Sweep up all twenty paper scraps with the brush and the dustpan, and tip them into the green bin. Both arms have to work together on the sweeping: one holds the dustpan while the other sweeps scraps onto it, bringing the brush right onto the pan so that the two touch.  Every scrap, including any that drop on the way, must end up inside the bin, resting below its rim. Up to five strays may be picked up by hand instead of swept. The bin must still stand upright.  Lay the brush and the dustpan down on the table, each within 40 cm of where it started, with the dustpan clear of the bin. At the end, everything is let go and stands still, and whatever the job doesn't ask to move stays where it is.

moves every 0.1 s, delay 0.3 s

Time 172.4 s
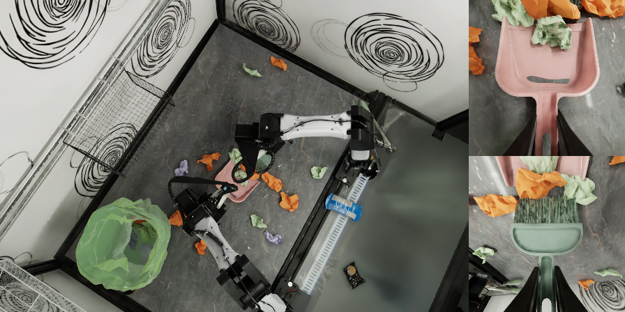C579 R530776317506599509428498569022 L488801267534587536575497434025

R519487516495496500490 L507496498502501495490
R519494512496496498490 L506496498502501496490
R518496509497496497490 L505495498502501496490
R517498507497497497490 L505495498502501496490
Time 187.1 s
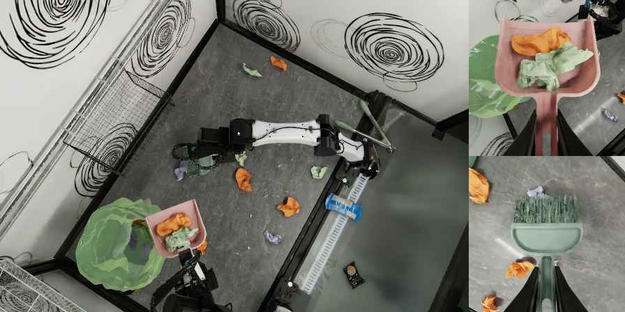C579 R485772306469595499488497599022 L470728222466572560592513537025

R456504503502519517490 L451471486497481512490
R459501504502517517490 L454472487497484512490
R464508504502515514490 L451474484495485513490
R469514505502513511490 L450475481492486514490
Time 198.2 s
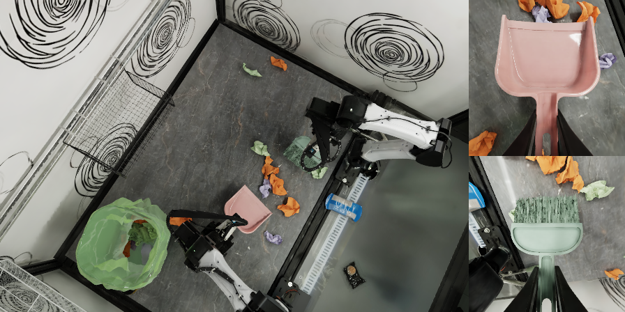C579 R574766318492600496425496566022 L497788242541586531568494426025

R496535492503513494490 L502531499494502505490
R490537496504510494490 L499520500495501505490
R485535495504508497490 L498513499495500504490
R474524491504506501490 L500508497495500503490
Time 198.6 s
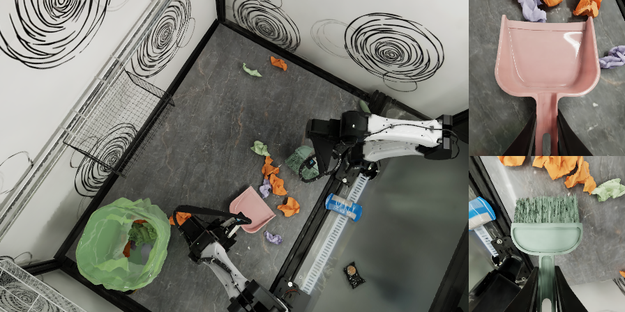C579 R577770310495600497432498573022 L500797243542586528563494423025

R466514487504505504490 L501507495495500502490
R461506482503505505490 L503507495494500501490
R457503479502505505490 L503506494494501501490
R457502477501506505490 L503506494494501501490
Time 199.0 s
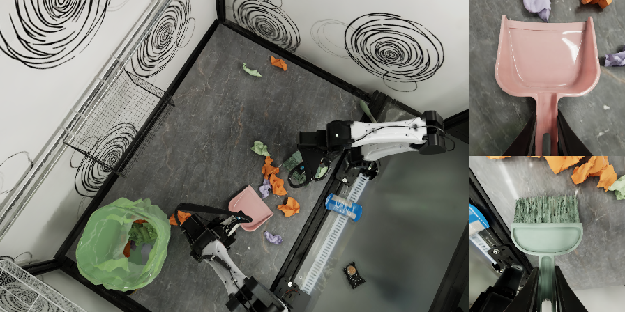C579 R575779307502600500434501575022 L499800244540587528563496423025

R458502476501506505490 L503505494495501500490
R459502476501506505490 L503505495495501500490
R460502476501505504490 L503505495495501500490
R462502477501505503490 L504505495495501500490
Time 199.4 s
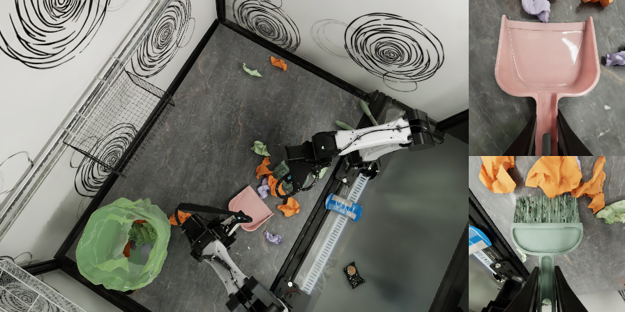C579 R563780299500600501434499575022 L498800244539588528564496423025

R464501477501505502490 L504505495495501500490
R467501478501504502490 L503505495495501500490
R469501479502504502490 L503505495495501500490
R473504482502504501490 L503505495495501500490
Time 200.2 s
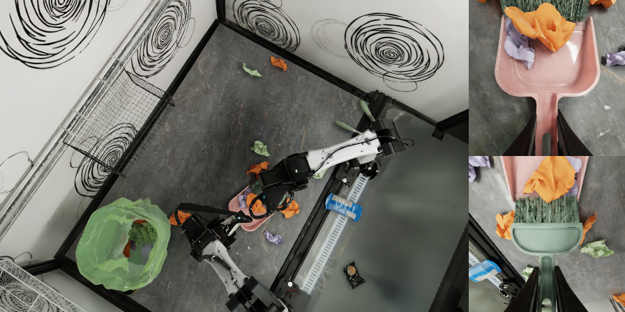C579 R542779283497600501435498576022 L498800244539588528564496423025

R497485503500502504490 L504504495496501500490
R509478513500502503490 L504504496497501499490
R515472518500502503490 L504503496497501498490
R521473521 L504502497498501498490
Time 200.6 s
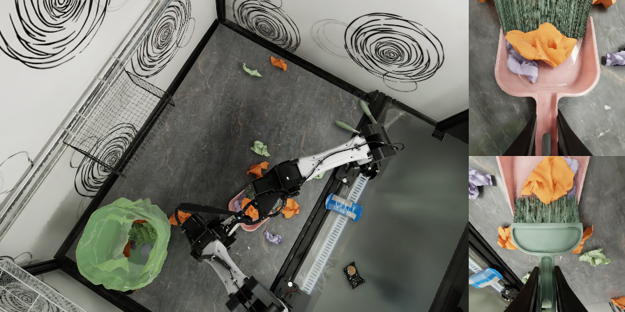C579 R538780280498600501436498576022 L499800244539588528564496423025

R525479522501501500490 L504502497499501497490
R529487523 L503502497
R528492522502500497490 L503501497
R523496518502500497490 L504501498
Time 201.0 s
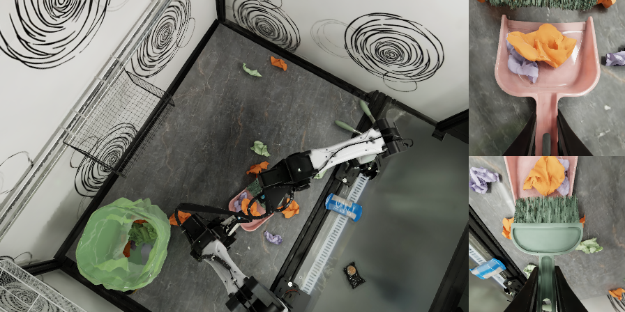C579 R541772283494600500437496577022 L499800244539588528564496423025

R518497515 L503500498
R516499512 L503500498
R514500512 L503500498
R512500511 L503500498499500498490
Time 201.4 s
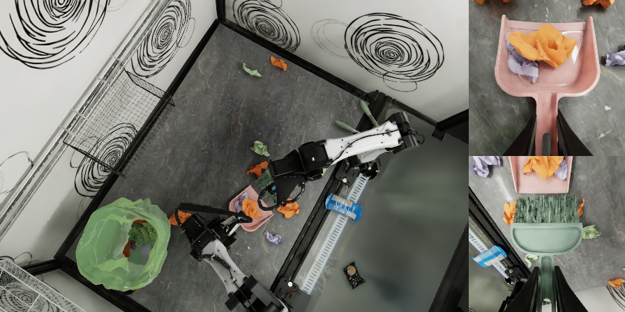C579 R549766289495600501437496578022 L499801244540587528563496422025

R510501510 L502500498
R509502508 L502500498
R505504504500500499490 L500499497
R501506500500500498490 L499499497499500501490
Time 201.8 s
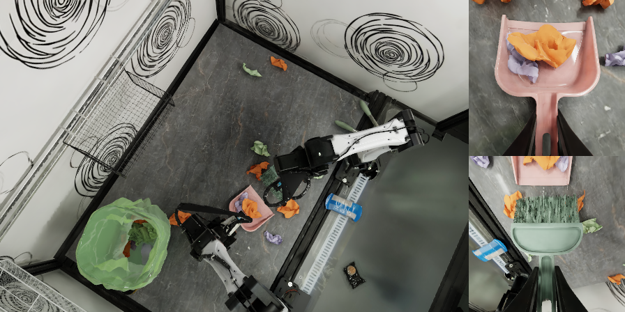C579 R553764292496600501437497577022 L499801244540587528563496422025

R498507498499501498490 L498499497
R498507498 L498499497
R498507499 L498499497
R498506499 L498499497
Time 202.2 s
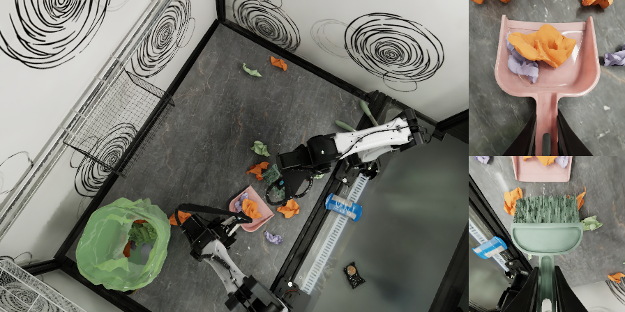C579 R554763293496600501437497577022 L499801244541587528563496422025

R498506499 L498499497
R498506499 L498499497
R498506499 L498499498
R498506499 L499499498
R498506499 L499499498
R498505499 L499499498
R498504500 L499499498
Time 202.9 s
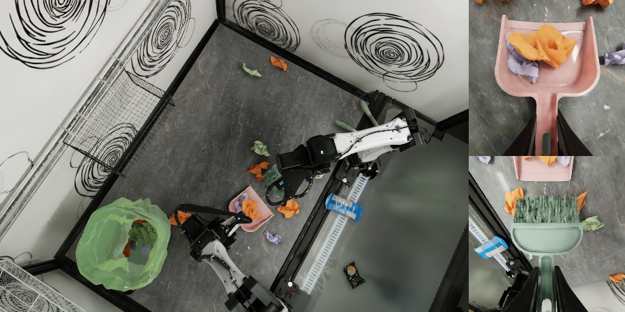C579 R555763293497600500437498577022 L499801244540587528563496422025

R498503500 L499499498
R499503500 L499499498
R499503500 L499499498
R499503500
R499503500
R499503500
R499503500
R499503500
R499503500
R499502500
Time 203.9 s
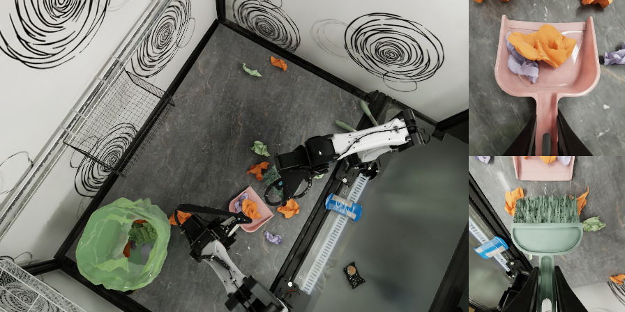C579 R554764292498600500437498577022 L499801244540587528563496422025

hold
hold
hold
R504500508499500501490 L497498512502498498490
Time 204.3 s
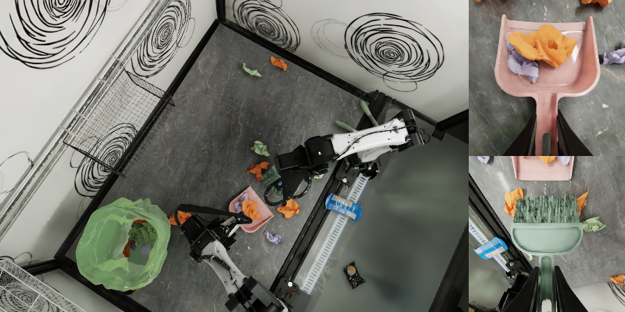C579 R554765292497600500437498577022 L499800243540587527563495422025

R508500516499499502490 L495495523504496496490
R510500524498498504490 L493493533507495495490
R509497526498495506490 L495495539508494492490
R509496527498494506490 L496500537506495494490
R509498527498492505490 L495502536505495496490
R509499528498492504490 L495504530502496501490
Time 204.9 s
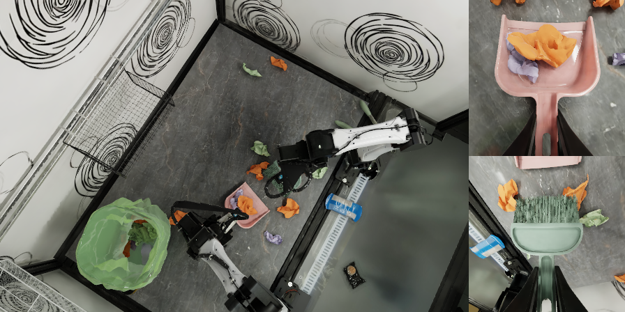C579 R556766298498600499439500579022 L495798247537588530565498424025

R510499529498491504490 L495507523499497505490
R510499531499491503490 L497508516498498504490
R512500533499490503490 L498508512499499503490
R512503534499489501490 L499507510
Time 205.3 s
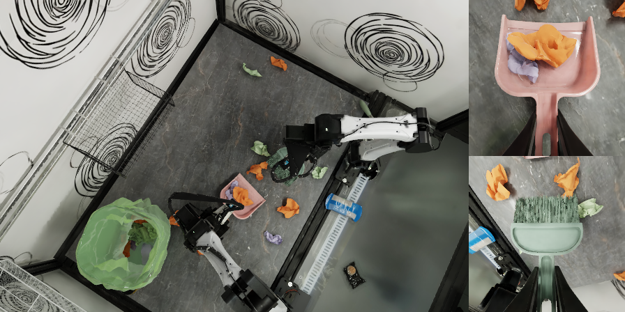C579 R560767308495600497439500579022 L492798254535588532569498427025

R512505534499489500490 L500506510
R510512528500489498490 L500506510
R508519523501489496490 L500506510
R504528511502491495490 L500506510
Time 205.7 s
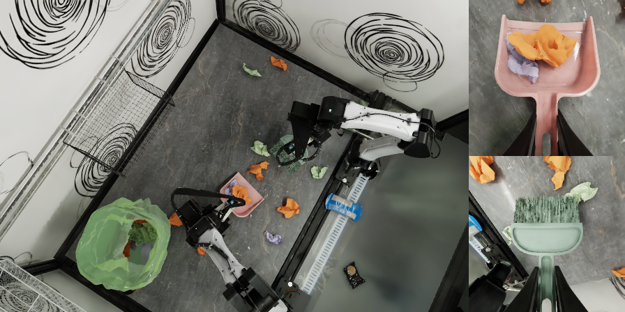C579 R563768321494600495438500578022 L491798255532590529570499428025

R500531504504493495490 L500506510
R492526497506495497490 L500506510
R485521492506496499490 L499505508
R475509487506498501490 L499503505
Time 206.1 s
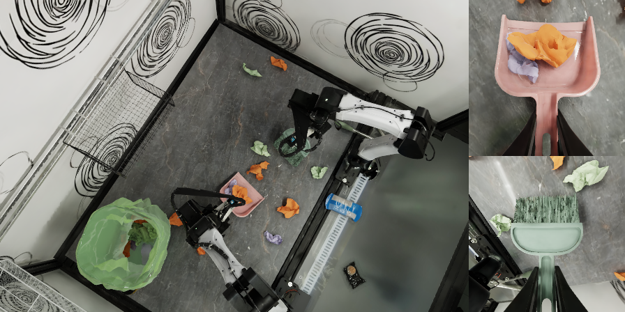C579 R566775327499600494434504575022 L491799255532590529570498429025

R470502484505501502490 L498502503
R468499480504502501490 L498502503
R467498478503502501490 L498502503
R467497476503503501490 L498502503
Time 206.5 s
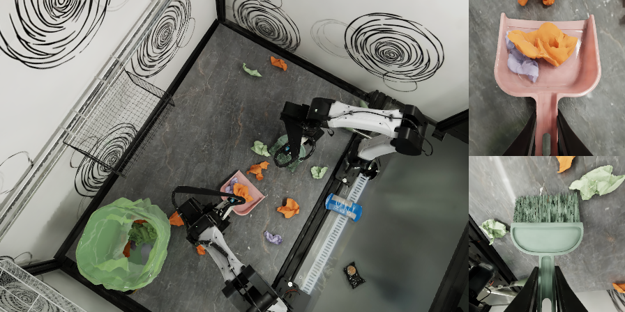C579 R561781323500600497430502571022 L492800257533590530570499428025

R467496475503503501490 L498502503
R468496475503503501490 L499501502
R468495475503503501490 L499501502
R471494476502503501490
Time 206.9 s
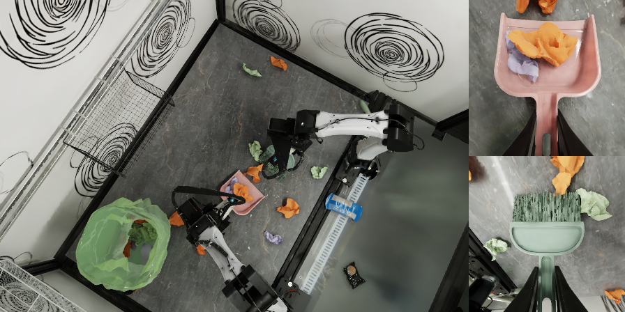C579 R552782315500600498429501571022 L492800257533589530570499428025

R473492477502503500490
R476493478502503500490
R476494479502502500490
R479498481502502501490
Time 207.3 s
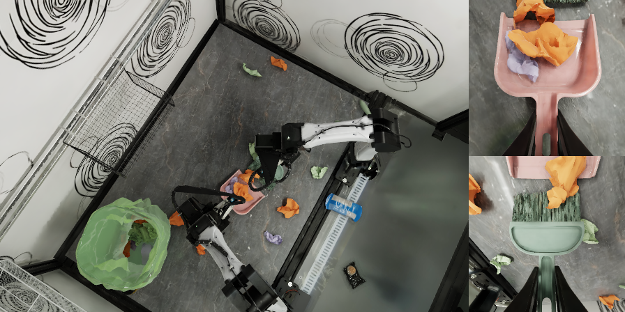C579 R541782305500600499430500571022 L492800258533589531570499428025

R479501482502502501490
R491489494502501502490 L499500500501500500490
R501476505502500504490 L499499501
R514467516502500503490 L500498501503501499490
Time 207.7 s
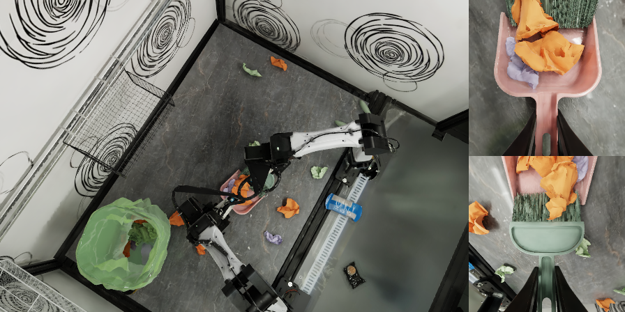C579 R533781298499600499431499572022 L492800258533589531570499429025

R520458520501499503490 L501498501503501498490
R527459524501498502490 L501498499503501497490
R530467523501497500490 L503498498502501496490
R526477517501497498490 L504498498502501496490
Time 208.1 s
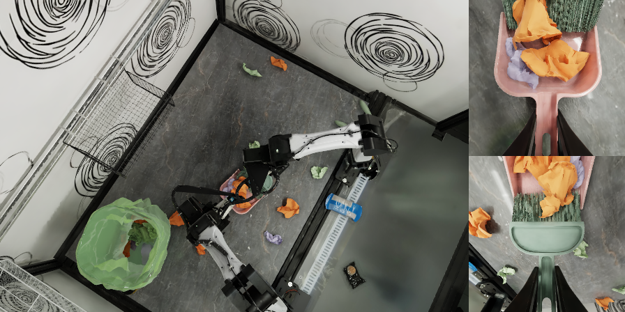C579 R533778298498600500432499573022 L491800258532589532570500429025

R525483514501496497490 L504498497502501496490
R523486511501496497490 L504497497502501496490
R521486511501497498490 L504497496502501496490
R519485509501497500490 L504497496502501495490
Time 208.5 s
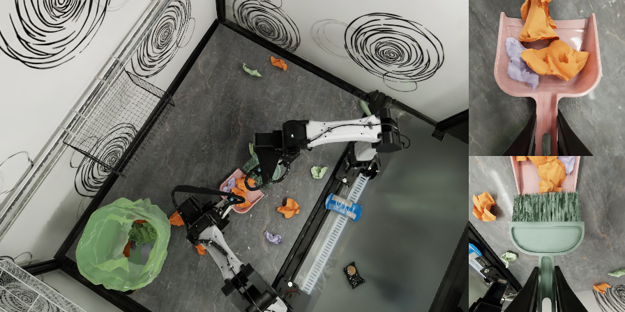C579 R539769305496600500433498574022 L491800259532589533570501428025

R516487508501497500490 L504497496501500495490
R515489507501497500490 L504498495501500495490
R510492503500497499490 L505498493500500495490
R506495500 L506499490499500496490
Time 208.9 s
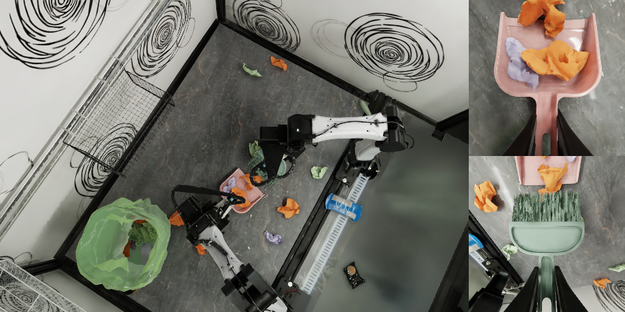C579 R543767308498600500432498574022 L491800259532589533569502428025

R502496497499497499490 L507500487497500496490
R501496497 L507500487497500496490
R501496498 L507500487497500495490
R501496499 L507500487497500495490
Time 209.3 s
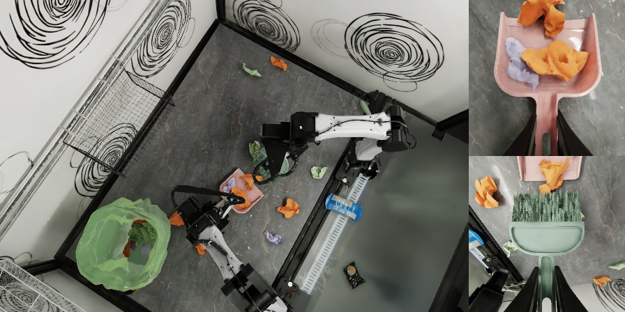C579 R544766309498600500432499573022 L491800259532589533569502428025

R501496499 L507500487497500496490
R500496499 L507500487497500496490
R500496499 L506500487497500496490
R500497500 L507500487497500496490
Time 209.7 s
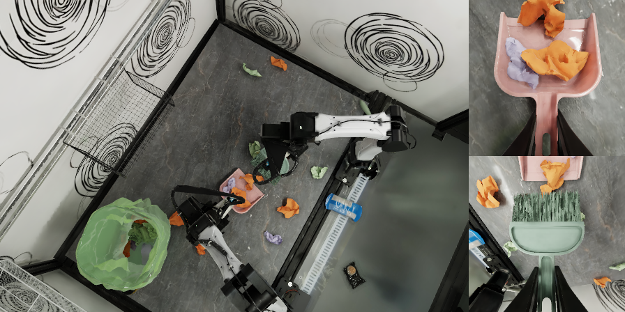C579 R545766309499600499432500573022 L491800259532589533569502428025

R500497500 L507500487497500496490
R499497500 L507500487497500496490
R499497500 L507500487497500496490
R499497500 L506500487497500496490
R499498500 L506500489498500496490
R499498499 L505499492499500497490
R499498499 L504498495
